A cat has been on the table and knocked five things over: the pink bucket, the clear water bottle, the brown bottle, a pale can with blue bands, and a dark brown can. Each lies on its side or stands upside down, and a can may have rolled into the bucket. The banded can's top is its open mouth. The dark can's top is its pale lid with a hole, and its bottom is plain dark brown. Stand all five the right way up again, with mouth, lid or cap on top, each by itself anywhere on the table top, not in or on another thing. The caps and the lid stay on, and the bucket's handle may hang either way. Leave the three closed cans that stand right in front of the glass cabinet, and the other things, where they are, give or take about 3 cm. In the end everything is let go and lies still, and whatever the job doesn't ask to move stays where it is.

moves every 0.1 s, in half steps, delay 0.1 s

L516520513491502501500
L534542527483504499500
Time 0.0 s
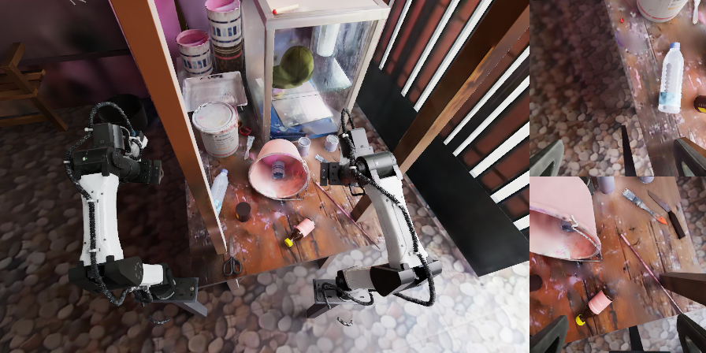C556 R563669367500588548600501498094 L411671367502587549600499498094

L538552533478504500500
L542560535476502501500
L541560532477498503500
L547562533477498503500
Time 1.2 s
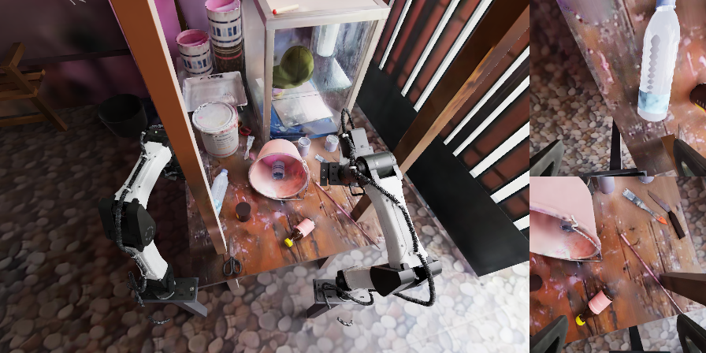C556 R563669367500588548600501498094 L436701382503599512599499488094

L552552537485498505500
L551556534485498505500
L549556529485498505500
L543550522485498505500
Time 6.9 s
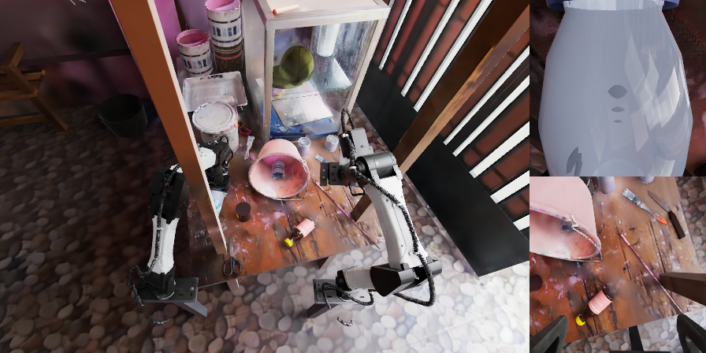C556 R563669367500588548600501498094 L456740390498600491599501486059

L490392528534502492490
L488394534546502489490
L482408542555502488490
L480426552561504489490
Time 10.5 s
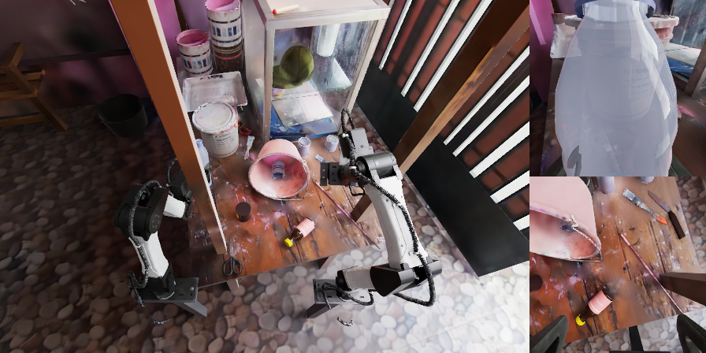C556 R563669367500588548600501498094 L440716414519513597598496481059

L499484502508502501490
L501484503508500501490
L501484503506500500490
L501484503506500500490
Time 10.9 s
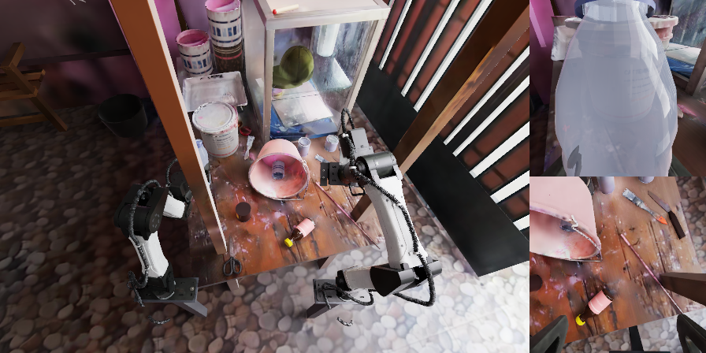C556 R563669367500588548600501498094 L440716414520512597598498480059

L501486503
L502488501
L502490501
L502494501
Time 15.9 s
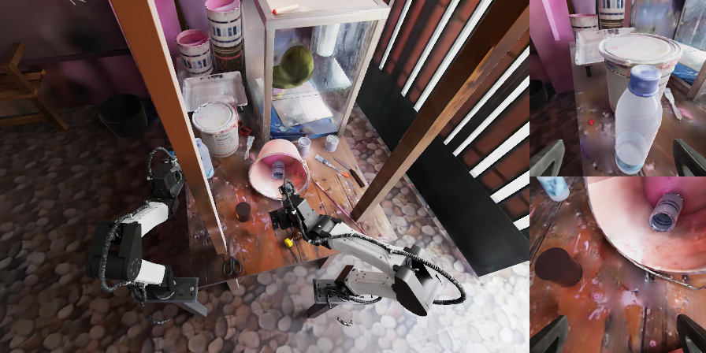C556 R521713360465565567590505543094 L431697405513522597599496488093

R427500515535488519500 L481492451464504504500
R439496511532490516500 L486496455468504504500
R435500510531488515500 L483486447465504505500
R430496512534488518500 L481486440461504505500
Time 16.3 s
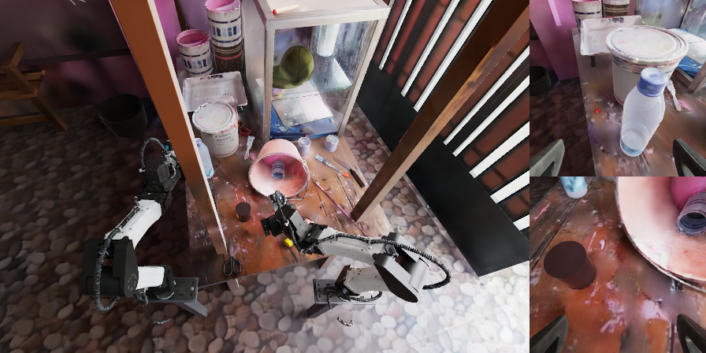C556 R513720359458559569587504550094 L428693402511534594599495490093

R442492510530490517500 L485490448467506506500
R444498505530488517500 L484482439467506506500
R439494505534488518500 L482482430461506505500
R432506498534486518500 L475470420454504507500
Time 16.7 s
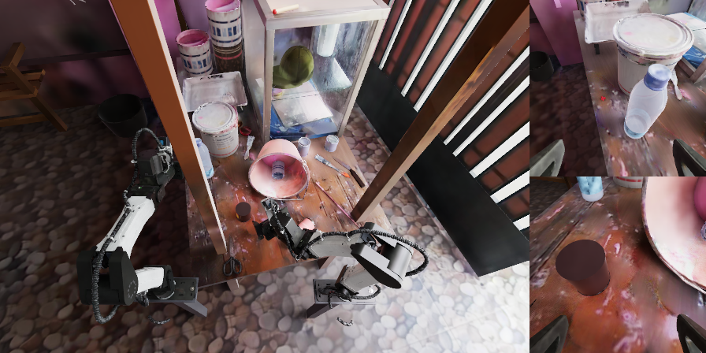C556 R505726358451551570583502556094 L424689397509546588600495493093

R435514490534484518500 L472458411454504507500
R453486498529490519500 L472466400449504507500
R469462507525496519500 L472478389444504505500
R479444513520500519500 L476488386442504504500
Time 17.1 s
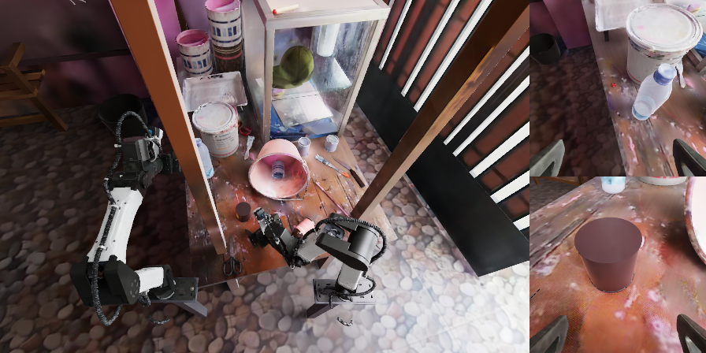C556 R498735356444546569577499564094 L418677391504559581600497497093

R485456509515502515500 L481502390443504502500
R491468507513502510500 L488516400444506500500
R494478504510502506500 L497528419455506499500
R497488503505500504500 L500524426461508499500
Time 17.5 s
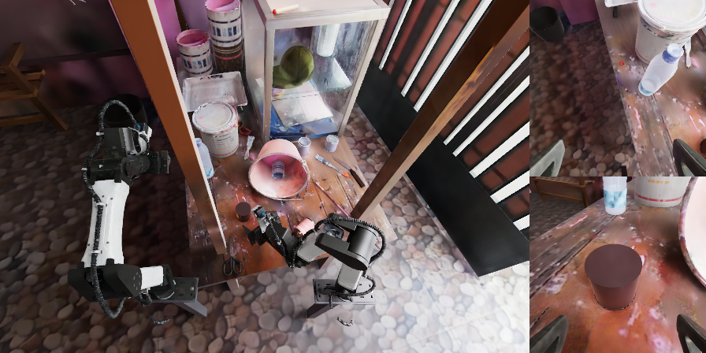C556 R496730357441537572577499563094 L413671381501573569600499500093

L501518429466508499500
R503504499 L499506435470506499500
R503506499 L499502439475506498500
R503506499 L502506442477506499500
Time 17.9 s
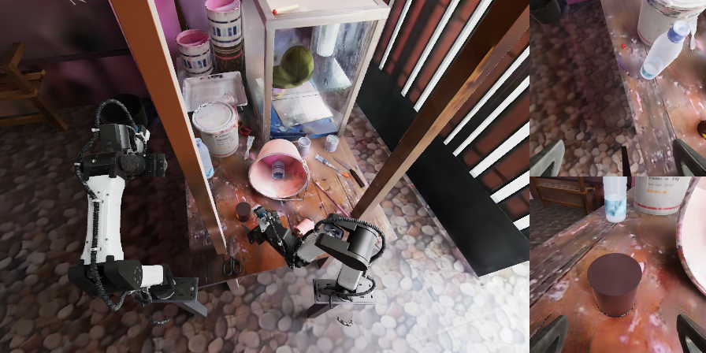C556 R496728357441534573577499563094 L412671376500580560600499500093

R500504500 L503508447477506497500
R500504500 L502508449479506498500
R500504500 L499506450479504498500
R500504500 L503506451481506499500
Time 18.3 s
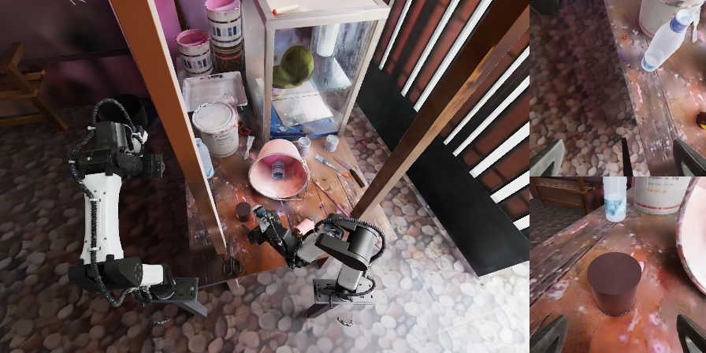C556 R496728357441535573577499563094 L411670373500583556600499501093

R500504500 L504508458484506498500
R500504500 L505510461486506498500
R500504500 L506510466486506498500
R501504498 L505510467487506499500
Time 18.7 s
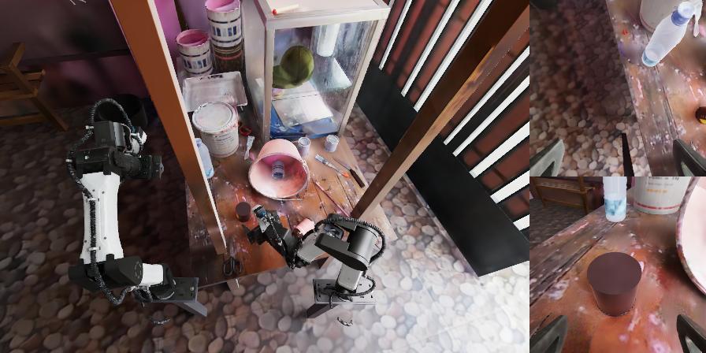C556 R496728357441535573577499563094 L411669371500584554600499501093

R501504498 L504508469490506498500
R501504498 L504510469490506498500
R501504498 L505508472490504498500
R499504497 L509504478493504497500
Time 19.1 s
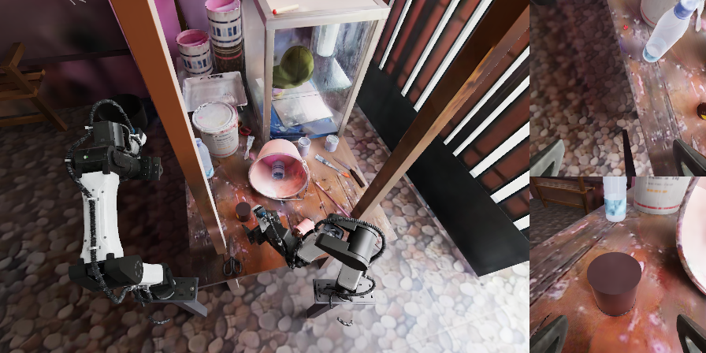C556 R496728357441535573577499563094 L410670370500586551600500500093

L509500484
L508496492
L505494498
L503492499
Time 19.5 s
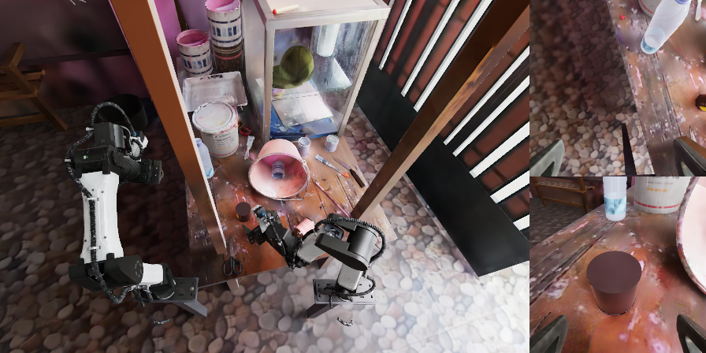C556 R496728357441535573577499563094 L411672367502588548600499499093

L502492501
L500494500
hold
hold
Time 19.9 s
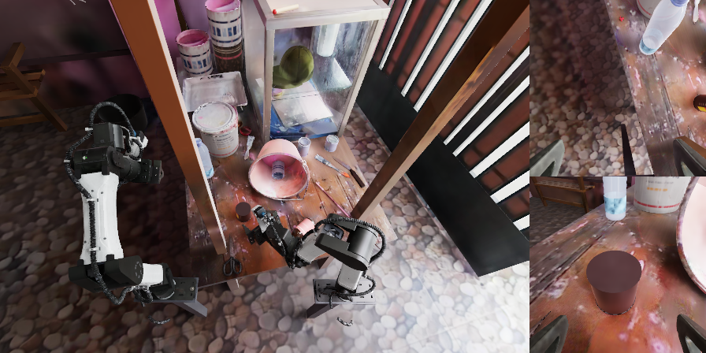C556 R496729357441535573577499563094 L411671367502587548600498498093

hold
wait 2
R482502512
R462502523
R447504539
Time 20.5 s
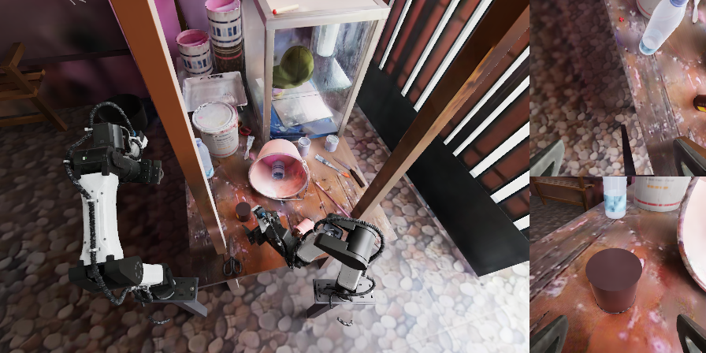C556 R496730357441537572577499563094 L411671367502587549600498498093

R441500549
R450502548
R459506546
R467500538
